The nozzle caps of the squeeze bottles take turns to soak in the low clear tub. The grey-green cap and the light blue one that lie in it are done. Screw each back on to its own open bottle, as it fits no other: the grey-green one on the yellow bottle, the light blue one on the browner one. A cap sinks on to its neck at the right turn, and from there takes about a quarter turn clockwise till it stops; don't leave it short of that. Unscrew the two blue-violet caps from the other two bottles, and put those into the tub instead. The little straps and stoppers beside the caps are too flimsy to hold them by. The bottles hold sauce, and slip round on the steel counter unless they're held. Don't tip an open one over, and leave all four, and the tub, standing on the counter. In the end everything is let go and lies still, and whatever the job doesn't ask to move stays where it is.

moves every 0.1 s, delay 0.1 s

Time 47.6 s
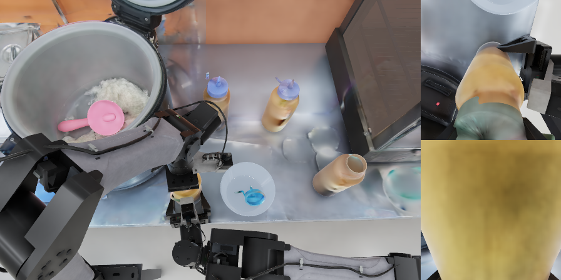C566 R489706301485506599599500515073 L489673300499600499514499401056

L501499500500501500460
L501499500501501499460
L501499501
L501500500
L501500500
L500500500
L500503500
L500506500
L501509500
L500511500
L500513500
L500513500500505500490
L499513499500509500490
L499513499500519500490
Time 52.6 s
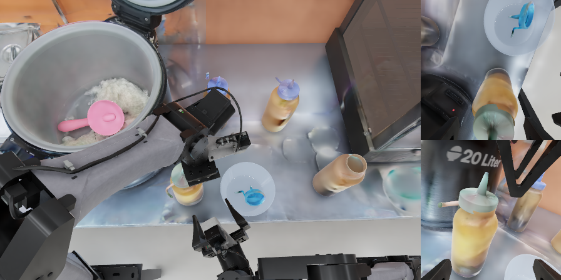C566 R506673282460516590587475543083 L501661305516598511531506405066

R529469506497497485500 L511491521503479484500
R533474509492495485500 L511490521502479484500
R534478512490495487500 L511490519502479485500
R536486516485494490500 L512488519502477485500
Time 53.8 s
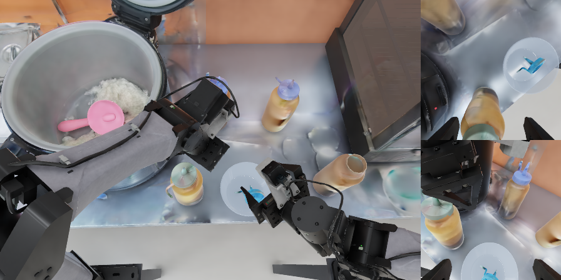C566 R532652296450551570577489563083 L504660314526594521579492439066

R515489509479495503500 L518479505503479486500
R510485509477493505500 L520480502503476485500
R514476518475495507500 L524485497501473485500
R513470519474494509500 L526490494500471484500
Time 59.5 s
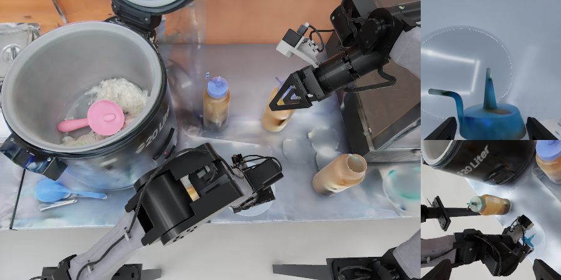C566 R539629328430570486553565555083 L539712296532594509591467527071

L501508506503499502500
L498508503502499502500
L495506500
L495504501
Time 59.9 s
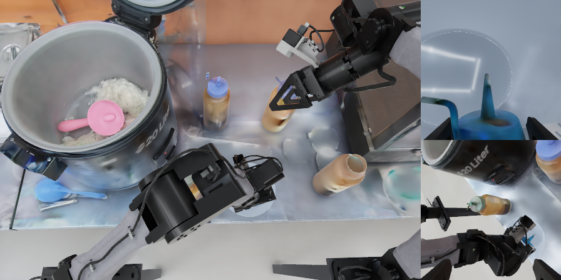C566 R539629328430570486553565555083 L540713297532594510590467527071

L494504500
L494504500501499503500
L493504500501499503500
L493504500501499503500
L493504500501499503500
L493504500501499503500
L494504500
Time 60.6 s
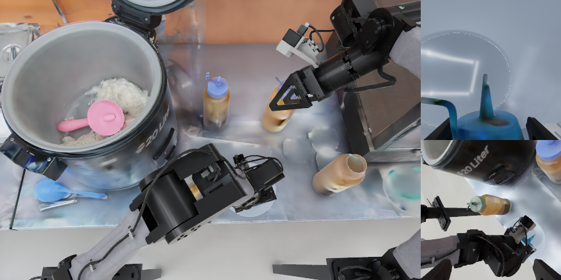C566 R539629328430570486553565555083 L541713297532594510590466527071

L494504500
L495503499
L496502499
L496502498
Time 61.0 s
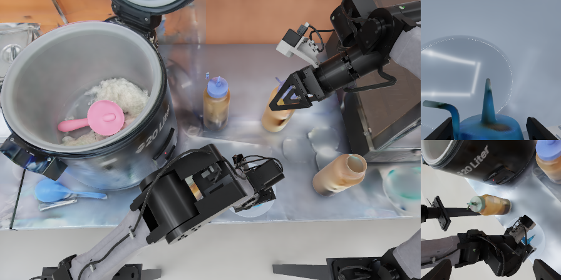C566 R539629328430570486553565555083 L540714297531594512590467527071

L496502498
L496502498
L497502498
L498501498
L498501499
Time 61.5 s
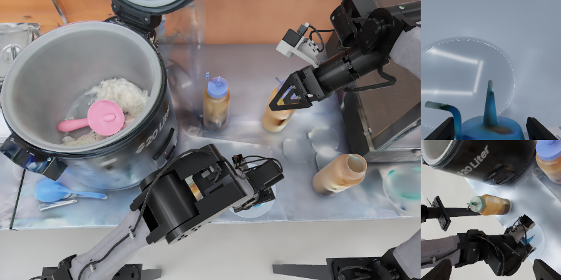C566 R539629328430570486553565555083 L540714297531595512591467527071

L498501499
hold
L499500499500500500460
L500500500500500500460
L501500500500500500460
L501499500500500499460
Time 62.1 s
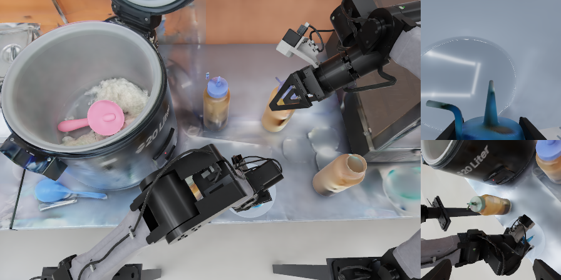C566 R539629328430570486553565555083 L539714297530595511591468527056

L501499501500500499460
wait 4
L505498504
L510496508
L517495513
L522495518
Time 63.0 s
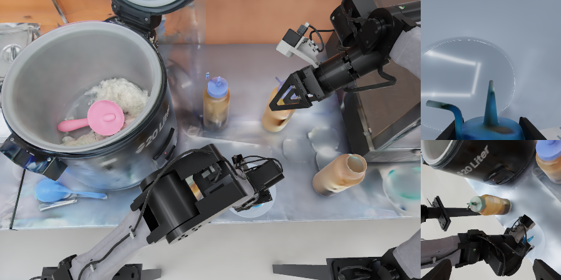C566 R539629328430570486553565555083 L540714297530595511591468527056

L522496518
L519496517500501500490
L513496513
L510497513
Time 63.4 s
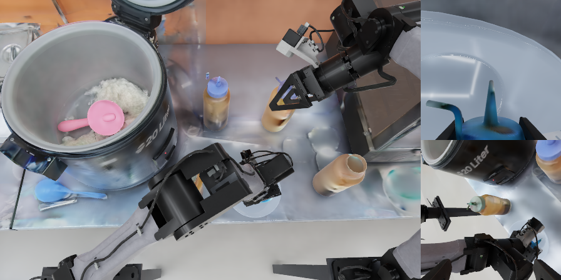C566 R539629328430570486553565555083 L547714301530595511591468527056

L509497514
L510497516500501500490
L509498514
L508497511
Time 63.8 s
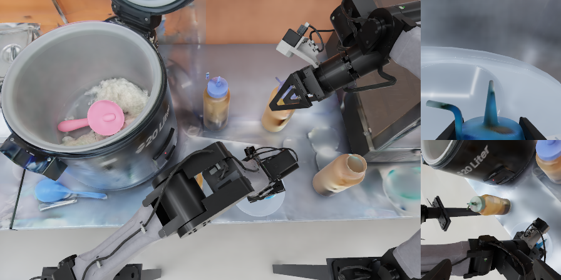C566 R539629328430570486553565555083 L549714304530595511591468528056

L508497509
L510497510
L511497510501502498490
L509497509
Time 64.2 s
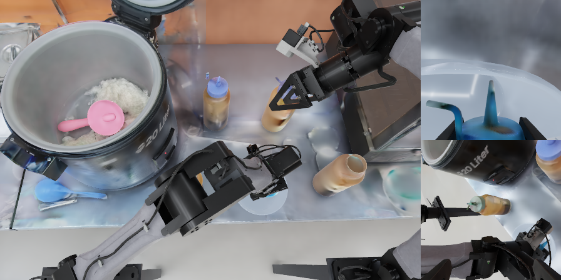C566 R539629328430570486553565555083 L551714305529595511591469528056

L506497507
L506497507
L506497507
L506497507
L505497507
L504497506
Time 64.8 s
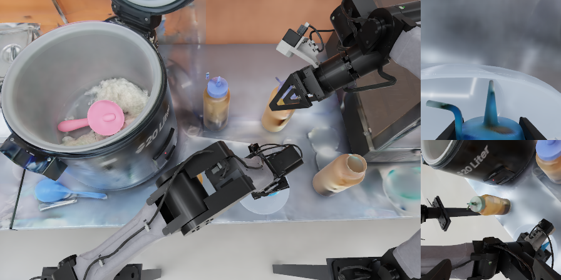C566 R539629328430570486553565555083 L552714306530595511591468528056

L503497504
L503497502
L503498500
L502498500
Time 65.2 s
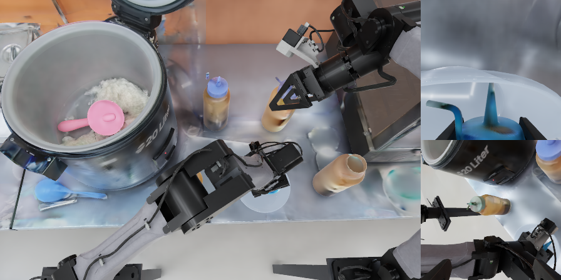C566 R539629328430570486553565555083 L552714307530595511591468527056

L502499499
L501499500
hold
R501499507502500501500 L500489500
R502497513503500502500 L499478499
R502496517504500503500 L497464498
R502496517504499504500 L497449499
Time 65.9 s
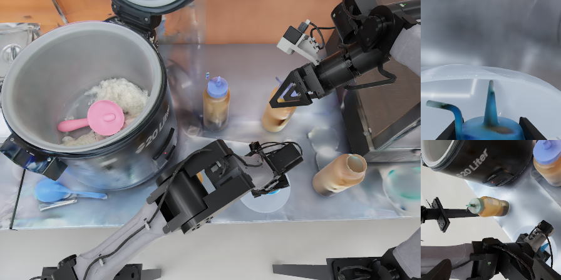C566 R540629330429570488553564556083 L552714307529595510591469527056

R501496515504499504500 L498437499
R500497511503498504500 L498432508507504496490
R499497508503499503500 L494436515511508495490
R499497505502499503500 L491455513510508497490
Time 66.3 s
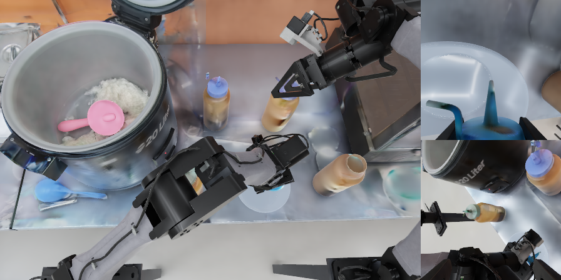C566 R541628335427568490551563558083 L552700307532594512591467524056

R499497502 L489466519514510497490
R499498502 L490472524518513497490
R499499501 L491470529523516495490
R498499501 L498461538528517491490
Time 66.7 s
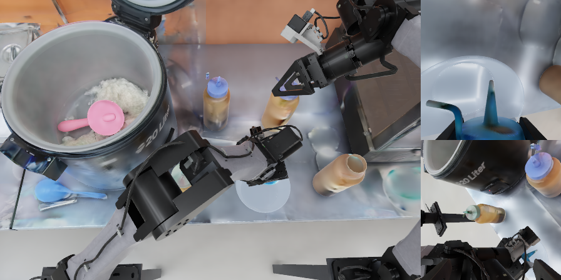C566 R541628336427567491551563559083 L546696310532594514593466511056

R498499501 L502453542531518489490
L505449544533518488490
L505447542534519488490
L503447540534519488490
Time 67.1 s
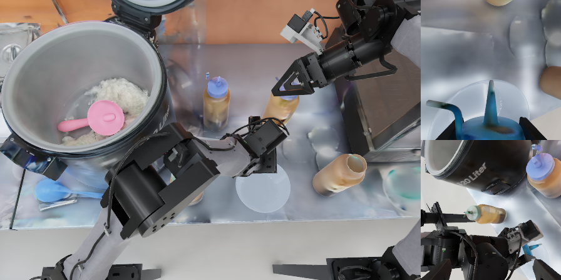C566 R540628336426567490550564559083 L543692318540588524592462488056

L501445537533518489490
L502443536533517489490
L502440533533517489490
L502438530534517489490
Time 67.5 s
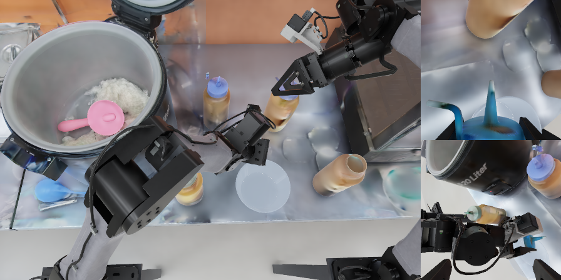C566 R540628336426566490549564559083 L538687327548580536586465464056

L501436526534517489490
L500435524534517488490
L500433522534517488490
L499432520535517488490
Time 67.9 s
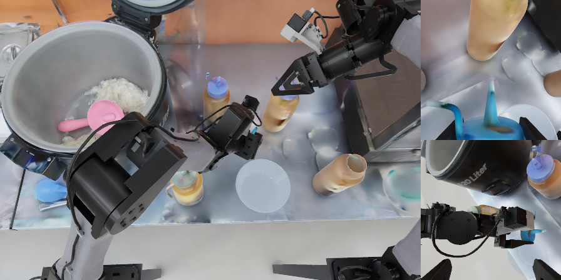C566 R540628336426566491549564559083 L534680332556570544578472444056

L498431517536516489490
L497430514536516489490
L498429510537515490490
L498429508537515490490
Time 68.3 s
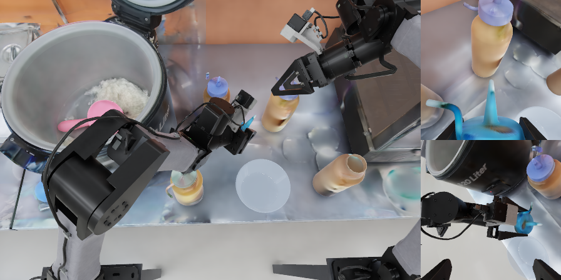C566 R540628336426566491549564559083 L529672336565558549568485428056

L499428505538514490490
L500428503538514491490
L503428500538513492490
L506428497537513492490
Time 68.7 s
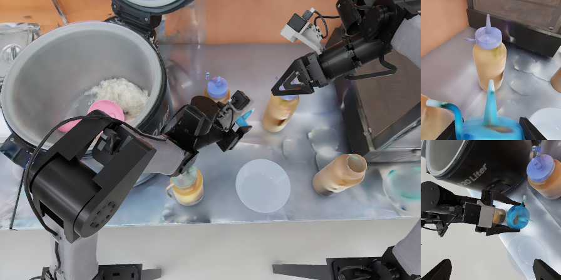C566 R540628336426566491549564559083 L527664337572544553558503419056

L507436497530510492490
L507440496528508492490
L506444495525507492490
L505446494524506492490
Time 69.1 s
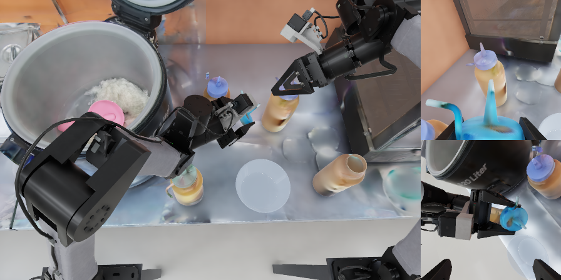C566 R540628336426566491549564559083 L528656337578533553550519415056

L505448494521506492490
L505449494520505492490
L505450493519505492490
L504451493519505492490
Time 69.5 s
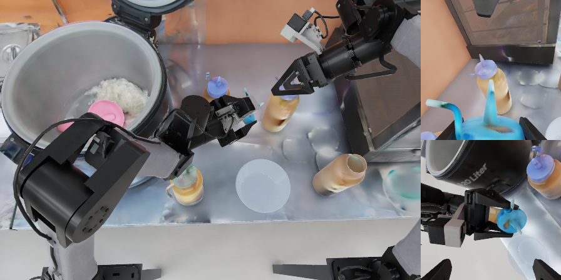C566 R540628336426566491549564559083 L529653336580528553546528416056

L504453492517504492490
L504456495515503493490
L503458498514502493490
L503459498513502493490
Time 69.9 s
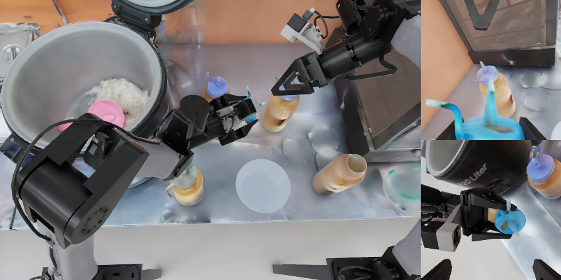C566 R540628336426566491549564559083 L530651336581525552543534416056

L503459498512502492490
L504459497511502492490
L504459497511502491490
L503459498511502491490
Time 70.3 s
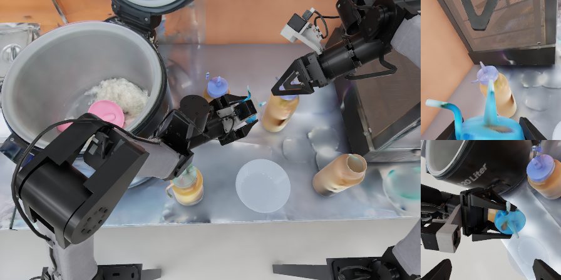C566 R540628336426566491549564559083 L530651336582525552543535417056

L503459498510501491490
L503462498510501492490
L502471498508501494490
L500486498504500496490
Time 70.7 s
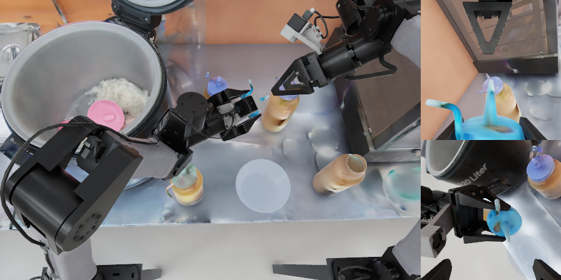C566 R540628336426566491549564559083 L531642337583517553544539419056

hold
L499505499
L499504500
L500504501
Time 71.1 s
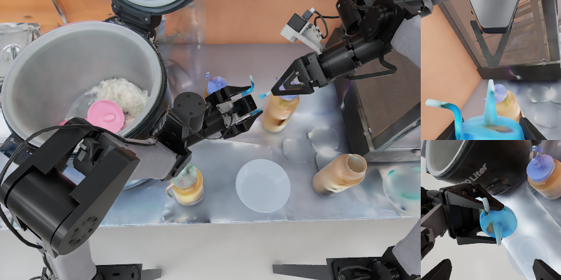C566 R540628336426566491549564559083 L531639336584513553545540420056

L500504500
L500504500
L499504501
L500504501
L500504501
L500504501
L500503500
L500503500
L500503500
L500503500
L500503500
L500503500
R495507501 L500503500
R489514502 L500503500
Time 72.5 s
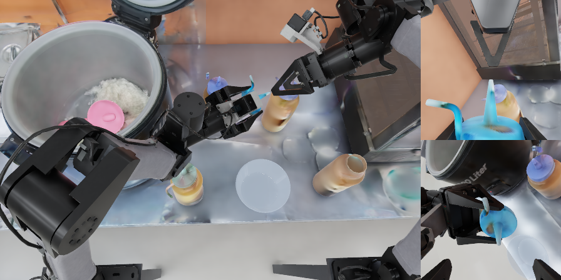C566 R540628336426566491549564559083 L531639336584513553545540420056

R484522503499499500500 L500503500
R480530501 L500503500
R479531498496499500500 L500503500
R480528496497500500500 L500503500
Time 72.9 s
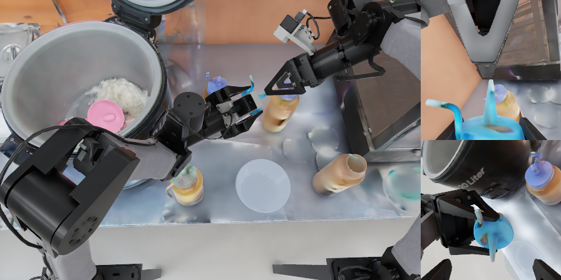C566 R537632338425566491548563561083 L531639336584513553545540420056

R482523497 L500503500
R483521496 L500503500
R484520496 L500503500
R486519495 L500503500
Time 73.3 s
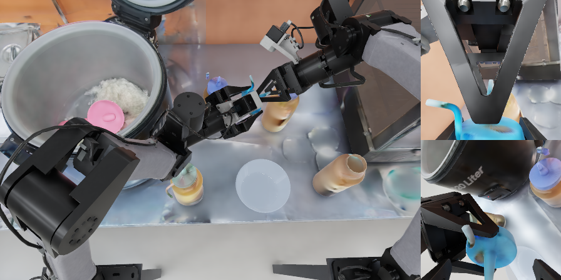C566 R531637338425565491548563561083 L531639336584513553545540420056

R488518496498501499500 L500502500
R490518495497501498500
R492518495497501498500
R494517494497501498500
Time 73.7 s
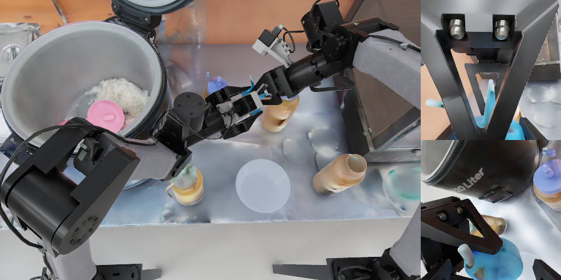C566 R528640338424565491547564561083 L531640336584513553545540420056

R497512495497501498500
R500507497
R500507497
R500507497
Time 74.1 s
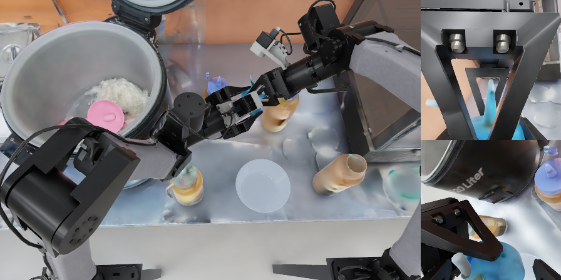C566 R527641337424565491547564560083 L531640336584513553545540420056

R500506497
R500506497
R500505497
R500505497
R500505497
R500504497
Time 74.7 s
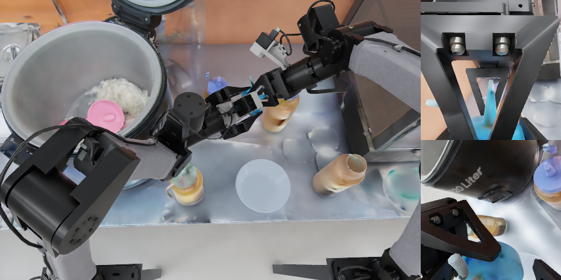C566 R527642337425565491548564560083 L530640336584514553545539420056

R500503497
R501503497
R501502497
R501503497
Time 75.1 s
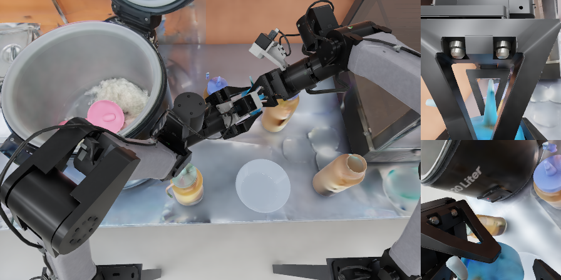C566 R527642337425566491549564559083 L530640336584514553545539420056

R501502498
R500501498
hold
hold
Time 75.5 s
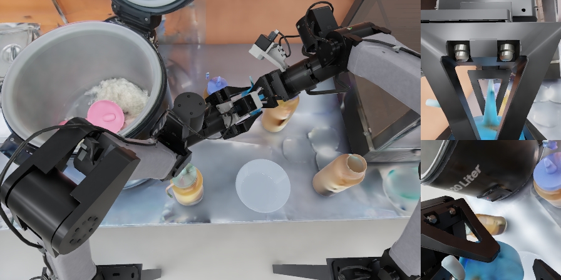C566 R527643337425566490549564559083 L530640336584514553545539420056

hold
R500500500500500500460
R500499500500500500460
R500500500500500500460
R501500501501500500460
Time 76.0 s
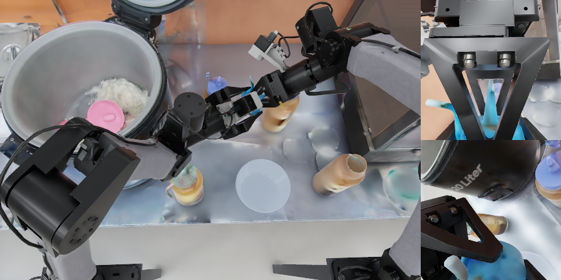C566 R527642336425565490548565559056 L530640336584514553545539420056

R501500501501500500460
R501500501501500500460
hold
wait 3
L500499500501501500521
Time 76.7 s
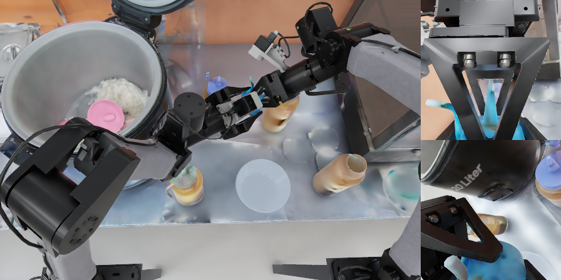C566 R527643336425565489549565559056 L530640336584514553545539420056

L500499500501501500521
L500499500501500500518
R500497502
R499496502
